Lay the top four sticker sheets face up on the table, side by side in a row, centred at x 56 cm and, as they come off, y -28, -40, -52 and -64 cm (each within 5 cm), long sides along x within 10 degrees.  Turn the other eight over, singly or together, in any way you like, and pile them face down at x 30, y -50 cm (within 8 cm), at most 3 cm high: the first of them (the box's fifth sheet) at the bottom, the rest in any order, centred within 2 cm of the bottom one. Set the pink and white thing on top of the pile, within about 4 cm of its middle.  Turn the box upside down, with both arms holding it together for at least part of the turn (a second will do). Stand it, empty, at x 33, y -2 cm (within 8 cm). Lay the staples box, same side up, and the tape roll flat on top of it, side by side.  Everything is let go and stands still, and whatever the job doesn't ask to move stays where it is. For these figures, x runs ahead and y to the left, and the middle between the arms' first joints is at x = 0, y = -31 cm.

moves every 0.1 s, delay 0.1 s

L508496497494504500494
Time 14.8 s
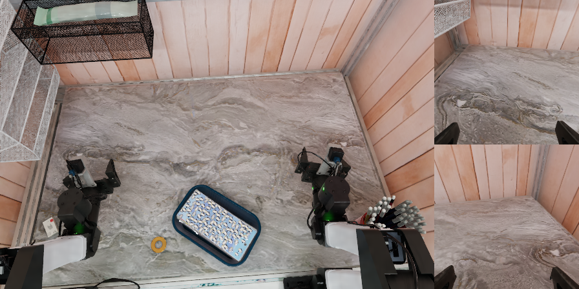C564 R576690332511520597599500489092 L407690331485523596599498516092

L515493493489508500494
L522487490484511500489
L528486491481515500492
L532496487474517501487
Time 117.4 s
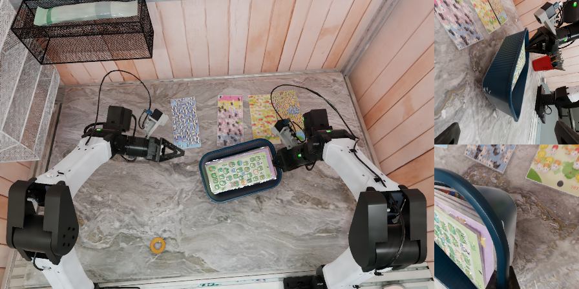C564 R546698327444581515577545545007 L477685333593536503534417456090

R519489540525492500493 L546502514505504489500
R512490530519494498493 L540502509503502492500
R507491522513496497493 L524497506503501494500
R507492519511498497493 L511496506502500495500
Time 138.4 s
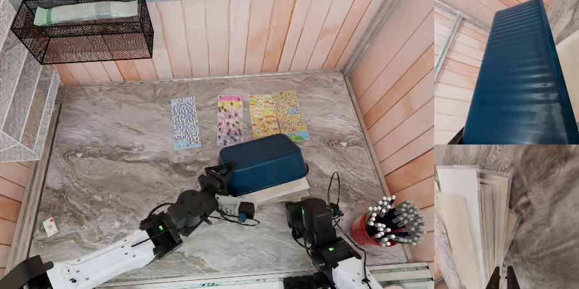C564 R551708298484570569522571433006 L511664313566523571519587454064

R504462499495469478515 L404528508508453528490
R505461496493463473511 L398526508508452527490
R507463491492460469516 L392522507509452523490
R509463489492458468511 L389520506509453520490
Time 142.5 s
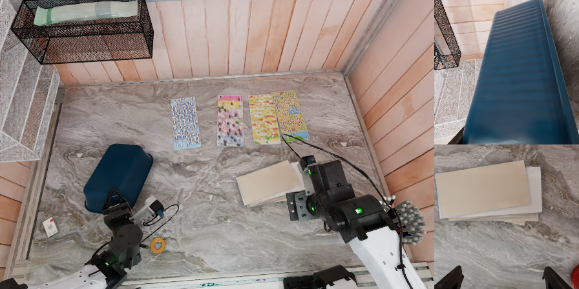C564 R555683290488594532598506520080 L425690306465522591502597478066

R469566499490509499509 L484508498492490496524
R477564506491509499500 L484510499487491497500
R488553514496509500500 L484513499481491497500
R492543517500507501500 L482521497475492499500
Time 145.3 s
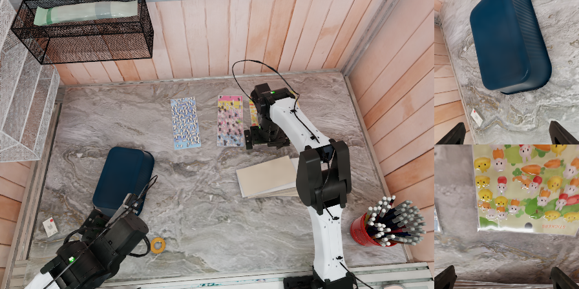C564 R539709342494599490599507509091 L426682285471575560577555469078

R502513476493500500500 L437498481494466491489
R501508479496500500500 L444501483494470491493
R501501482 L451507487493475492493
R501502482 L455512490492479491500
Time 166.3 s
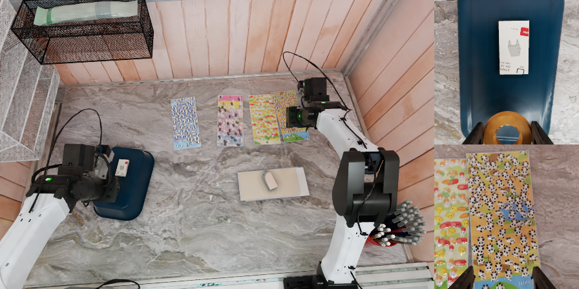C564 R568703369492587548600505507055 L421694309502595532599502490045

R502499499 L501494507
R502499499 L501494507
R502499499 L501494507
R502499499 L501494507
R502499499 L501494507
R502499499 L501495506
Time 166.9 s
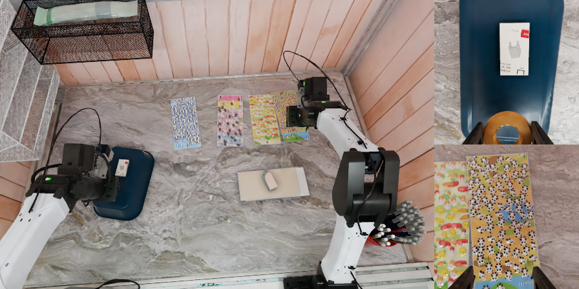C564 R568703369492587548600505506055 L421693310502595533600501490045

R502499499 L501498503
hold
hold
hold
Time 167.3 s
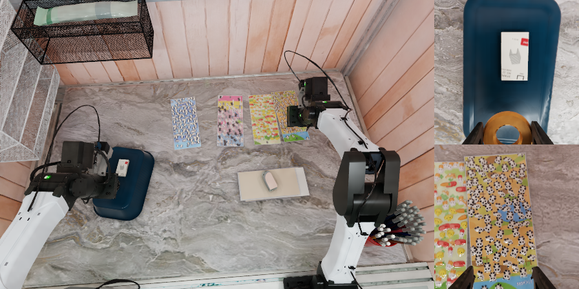C564 R569703369493587548600505506055 L421692311502594534600501491045

hold
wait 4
R500514503 L500514499
R500529505 L500528499
R500536504 L500529498
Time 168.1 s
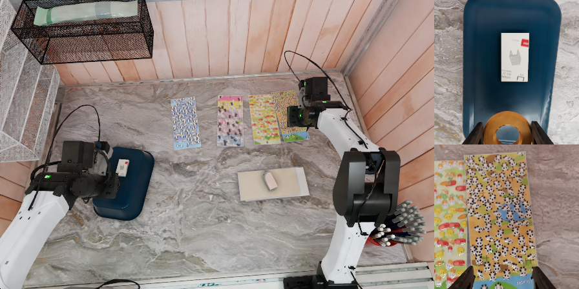C564 R569703369493587549600505506055 L421693312502594534600501491045

R500543501 L499525497
R499542497497500500500 L500513501
R499535497 L500510502
R499528497 L500510499501501500524
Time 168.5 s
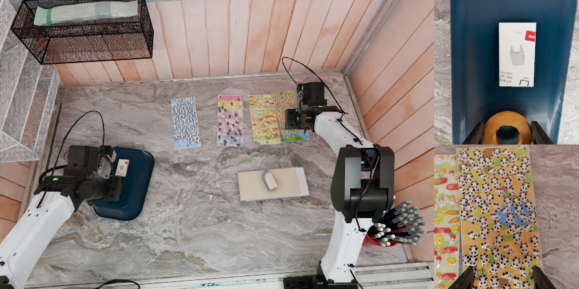C564 R569710370493587549600505506055 L421698311502594533600501491045

R499526496 L499510497500501500524
R499527494 L499508496499501500522
R499529492 L500507496
R499527492497500500500 L500492495
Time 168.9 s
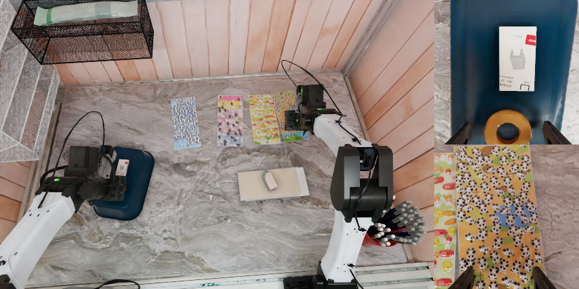C564 R569712370493586551600505506055 L421699312502594534600501491068

R499524494497500500500 L500478495
R503522494497500500500 L497462485502499500500
R508521494497501500500 L494452475505497499500
R511522493496502500500 L488451455508494499500
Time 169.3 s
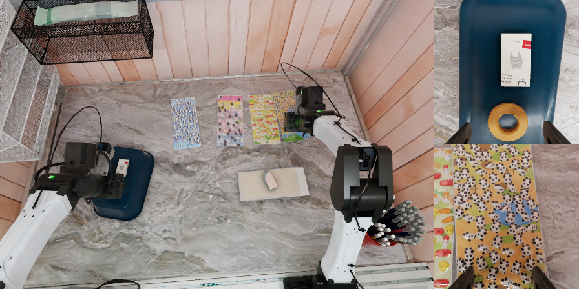C564 R569713370493586551600505506055 L421693311502593535600501491068

R512522492496502500500 L484454445508492499500
R512522492496502500500 L481460438508490500500
R511522492496502500500 L481469433505490500500
R507522492496501501500 L486488451500493500500
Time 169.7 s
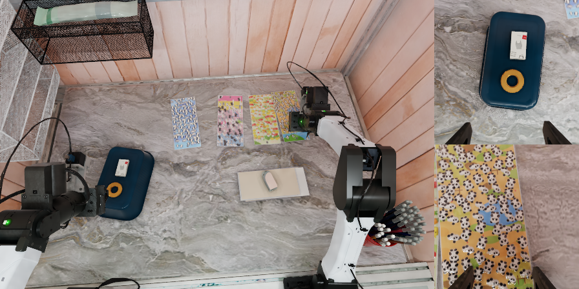C564 R573713370495586551600505503055 L418673298500586551600501498068

R503522492496501501500 L491503470496495500500
R499522493496500501500 L496512486494498500500
R498522493496499500500 L497513493494499501500
R497515494496499500500 L497509494497499501500
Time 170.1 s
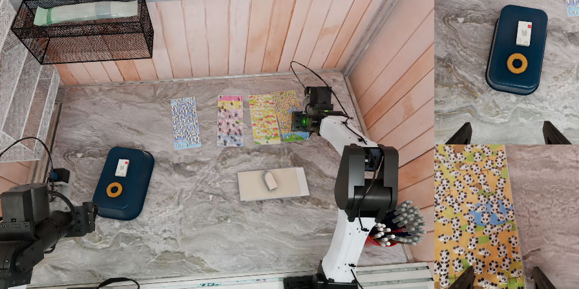C564 R575713370495586551600505501055 L416669290498585552600500503068

R497508495496499500500 L497507495
R497495493496499501500 L497506496
R498481492497499500500 L497506496
R497462485 L498506496
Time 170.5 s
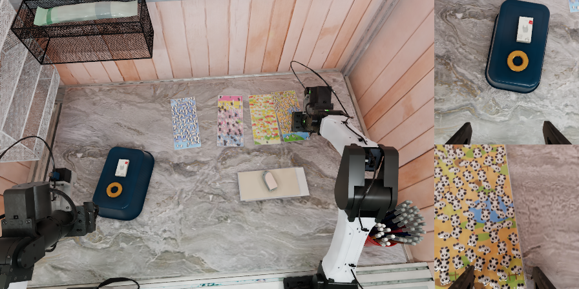C564 R575712369495587549600505501055 L416670289498586551600500503068

R495445479 L498506496
R493435464 L498506496
R491437450 L498506496
R488450435498498500500 L498506496
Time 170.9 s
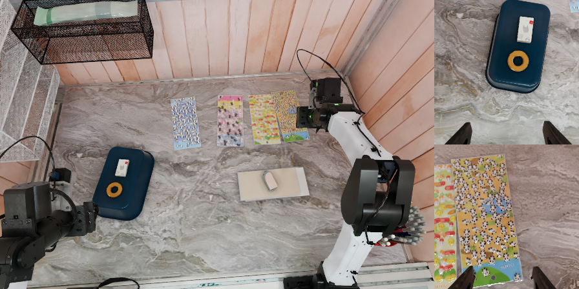C564 R575695363495586551600505501055 L416670289498586550600501503068

R486464427495497501500 L498505497
R485471426494497501500 L498503498
R484472426494497501500
R486485448494497501500
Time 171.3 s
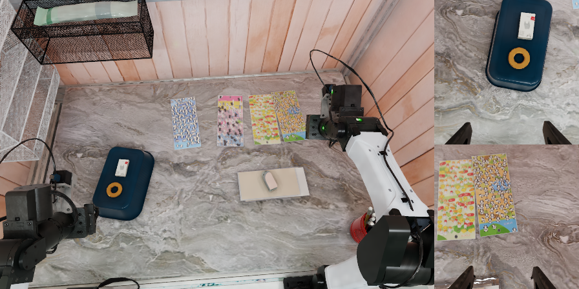C564 R573676343495585553600504502055 L416671288498587550600501503068

R490499469494497501500
R493514487493498501500
R494520492492498501500
R495518495494498501500
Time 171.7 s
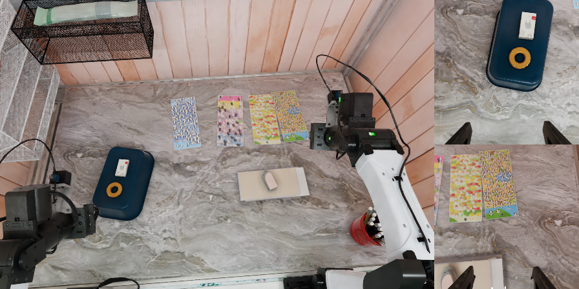C564 R572670334495584553600504503055 L415671288497587550600501504068

R495517496494498501500
R495517497495498501500
R495517497495498501500
R495516498496498501500
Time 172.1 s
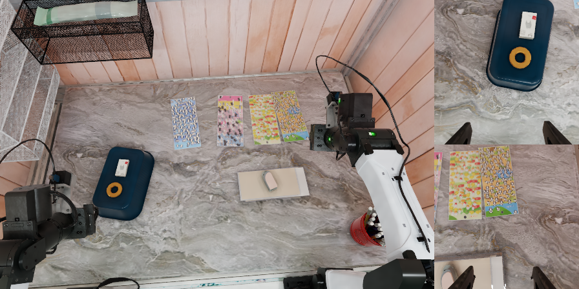C564 R572670333495585552600505503055 L415671288497587550600501504068

R495516498496498501500
R495516498495498501500
R495516498495498501500
R495516498496498501500
R495515498496498501500
R495515498496498501500
R495515498496498501500
R495515498496498501500
R495515498496498501500
R495514498496498500500
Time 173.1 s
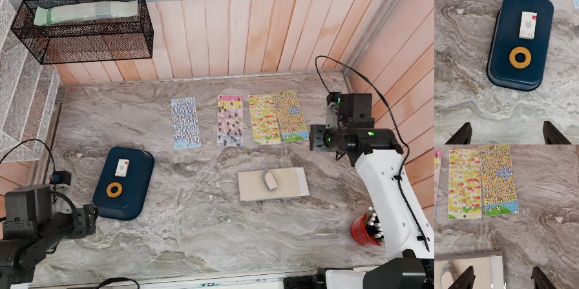C564 R572671333495586551600505503055 L415671288497587550600501504068

R496509499
R498503500
hold
hold
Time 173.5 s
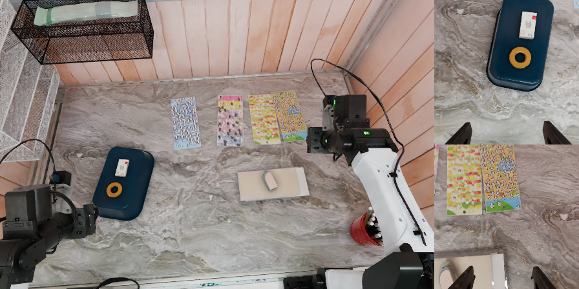C564 R571674333494587548600505503055 L415671288497587550600501504068

R499509513
R499518525
R499524536
R499515534503499500500
R500507538506499500500
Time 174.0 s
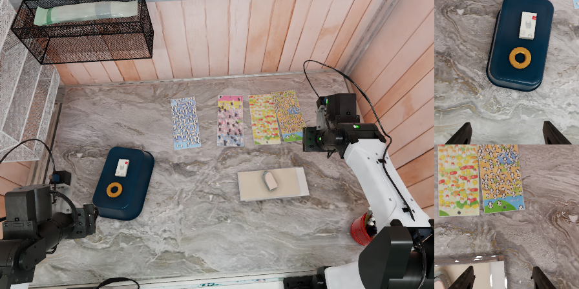C564 R571683337494590543600505504055 L415671288497587550600501504068

R500504542508499500500
R500509548507499500500
R499509539505499500500
R499510538505499500500
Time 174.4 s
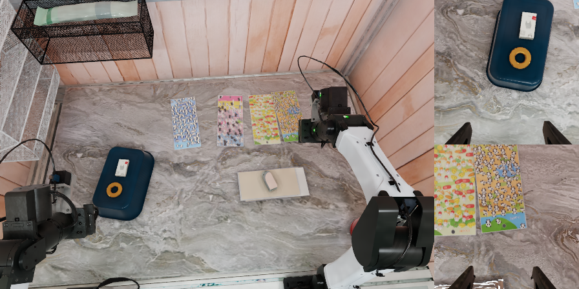C564 R571689347494589544600505504055 L415671288497587550600501504068

R499509539505499500500
R499512546506499500500
R499511538505499500500
R498516533504499500500
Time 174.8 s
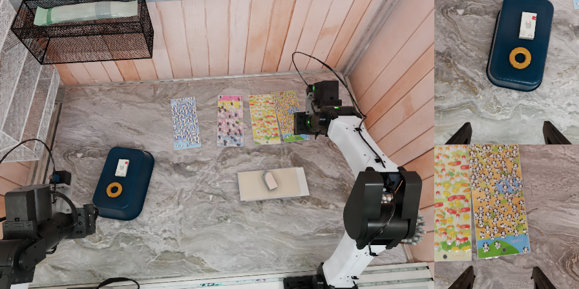C564 R570695357494589545600505504055 L415671288497587550600501504068

R498519532504499500500
R498519532505499500500
R499524527504499500500
R499522520504500500500
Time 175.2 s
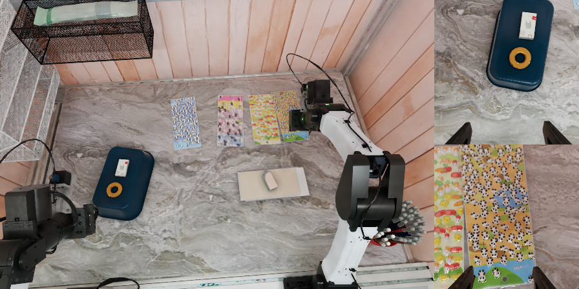C564 R570705364493589545600505505055 L415671288497587550600501504068

R499518519505500500500
R499509516505500500500
R499509512505500500500
R499510509504500500500
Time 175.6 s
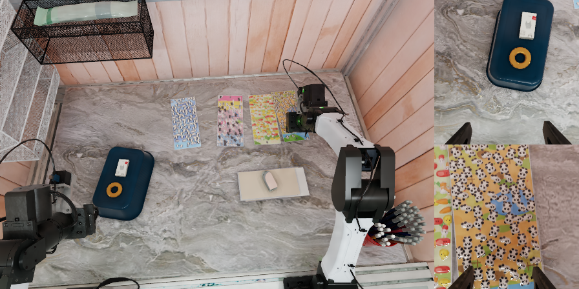C564 R570711368493589546600505505055 L415671288497587550600501504068

R499512506
R499515504
R499515503
R499511503
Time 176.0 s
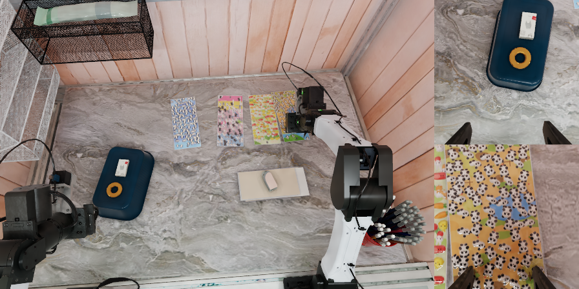C564 R570714369493588548600505505055 L415671288497587550600501504068

R499509502
R499511500
R499513498
R499515496
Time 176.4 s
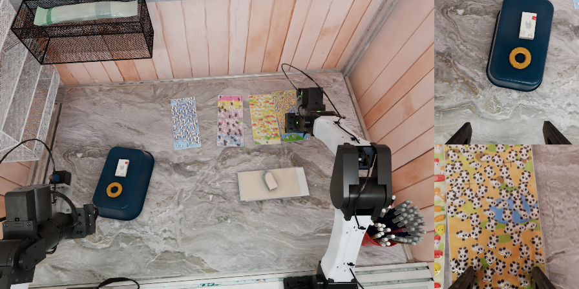C564 R570715370493586550600505505055 L415671288497587550600501504068

R499515495
R499515494496500500500
R498515492496500500500
R498515492495500500500
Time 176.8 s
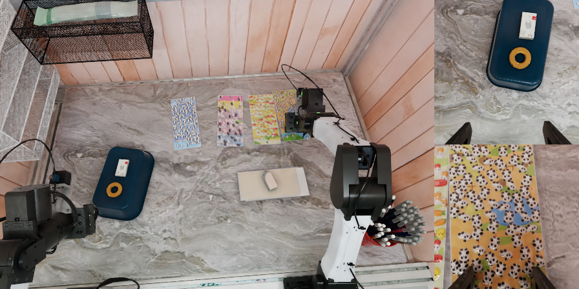C564 R570715371493585552600505505055 L415671288497587550600501504068

R498515492495500500500
R498515492495500500500
R498515492495500500500
R498515492495500500500
R498515492495500500500
R499514493496500500500
R502513492496500500500
R506512492496501500500
R510512491496502501500
R514511491496503501500
R512511491496503500500
R514510491496503500500
R516509490495503500500
R517509490496504500500
R520508490496504500500
R521508490496505500500
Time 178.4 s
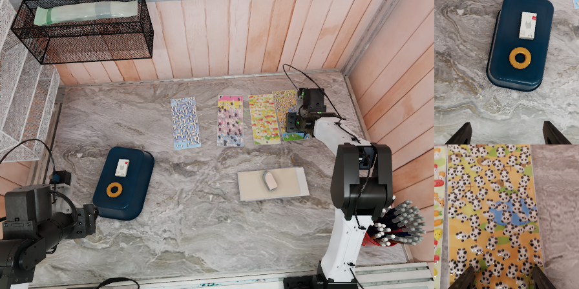C564 R571715371493585552600505505055 L415671288497587550600501504068

R521507490495505500500
R517507490495504500500
R513507490496503500500
R512506492496503500500
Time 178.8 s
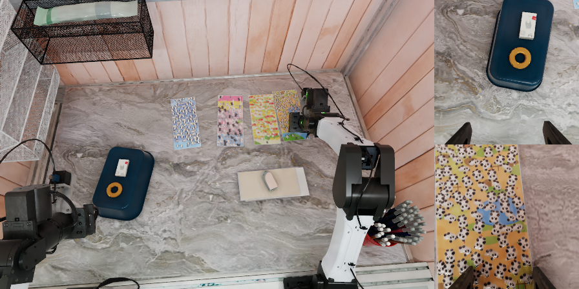C564 R573715371494585552600505503055 L415671288497587550600501504068

R511506492496502500500
R511507491496502500500
R511506492496502500500
R510506492496502500500
R510506492496502500500
R510506492496502500500
R510506492496502500500
R510506492496502500500
R510506493497502499500
R510506493497502499500
R510506493497502499500
R509506493497502499500
R509506493497502499500
R509506493497502499500
R509506492496502499500
R509506492496502499500
R508505493497502499500
R508505493497502499500
R507505493497502499500
R507498494497502499500
R507492496497502499500
R507483497497502499500
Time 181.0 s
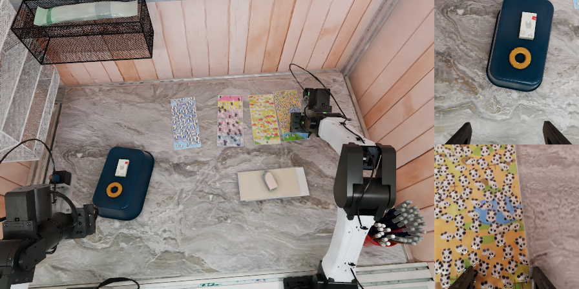C564 R574715370494585552600506502055 L415671288497587550600501504068

R506475498497501499500
R503458496
R500440497
R497426489506500499517
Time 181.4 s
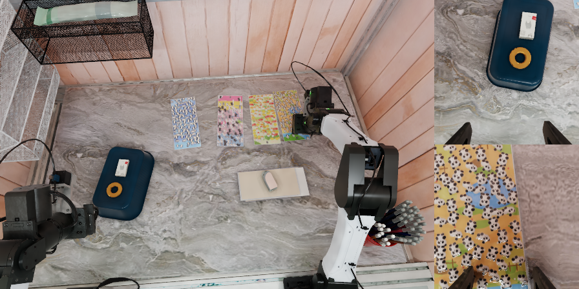C564 R576714365494591542600506500055 L415671288497587550600501504068

R498427495510500498517
R497422488512499498509
R495430476510499499519
R492435462507499499519
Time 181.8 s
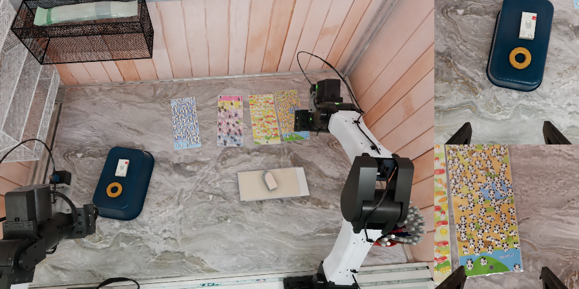C564 R576700360495590543600506500076 L415671288497587550600501504068

R494446475507499499510
R495456492509499499500
R496471504508499499500
R497479505507499499500
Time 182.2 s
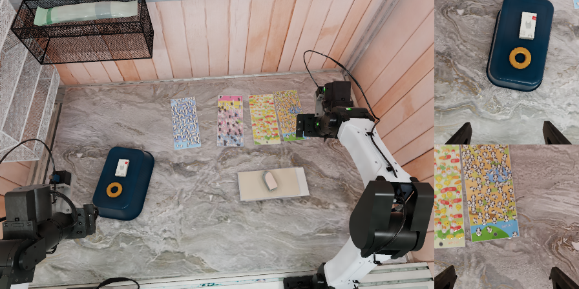C564 R575690351495590543600505500090 L415671288497587550600501504068

R497478507508499499500
R497477508508499499500
R497477508508499499500
R497476509509499499500
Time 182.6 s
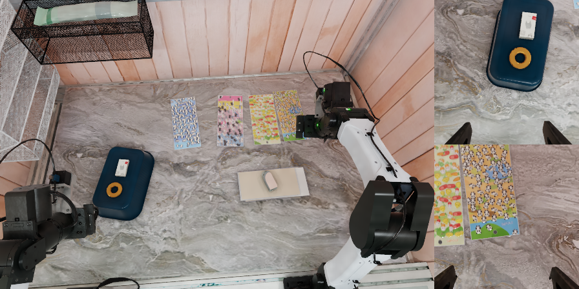C564 R575691350495591542600506500090 L415671288497587550600501504068

R497476509509499499500
R497476509509499499500
R497476509509499499500
R497476509509499499500
R497476510509499499500
R497476509509499499500
R498478509508499499500
R499482508507499499500
R499485507506500500500
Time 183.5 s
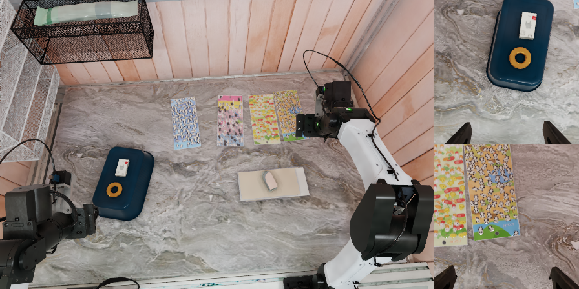C564 R574689350495590544600505500090 L415671288497587550600501504068

R499485507506500500500
R499485507506499500500
R499485507506500500500
R499485507506500500500
R499485507506500500500
R499485507506500500500
R499485507506500500500
R499486506505499500500
R499490505504499500500
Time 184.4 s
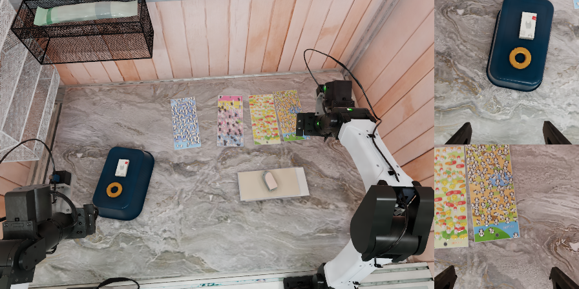C564 R574687351495589546600505501090 L415671288497587550600501504068

R499495504
R499497503
R499498502
R499498502
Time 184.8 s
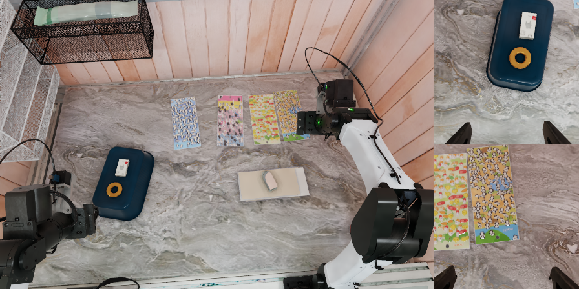C564 R574686352495588548600505501090 L415671288497587550600501504068

R499498502
R499498502
R499498502
R499498502
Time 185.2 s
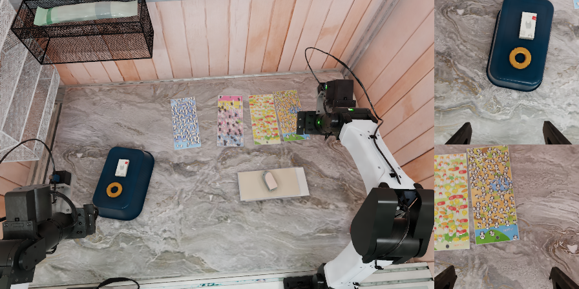C564 R574686352495588548600505501090 L415671288497587550600501504068

R499498502
R499498502
R499498502
R500498502
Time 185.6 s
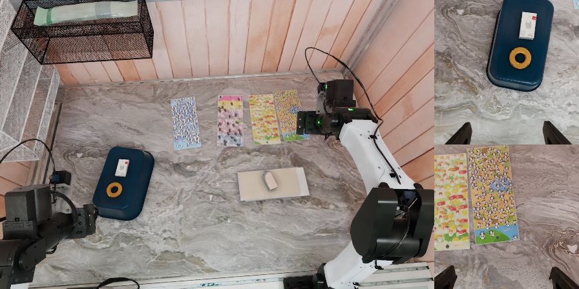C564 R574686352495588548600505501090 L415671288497587550600501504068

R500498502
R500498501
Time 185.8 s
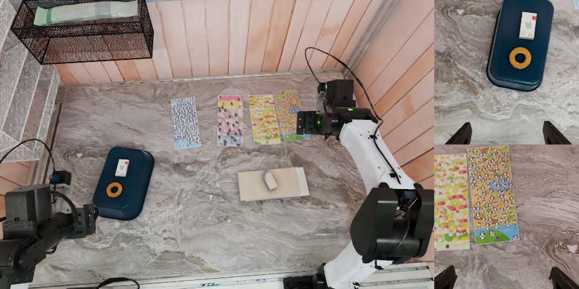C564 R574686352495588548600505501090 L415671288497587550600501504068

done
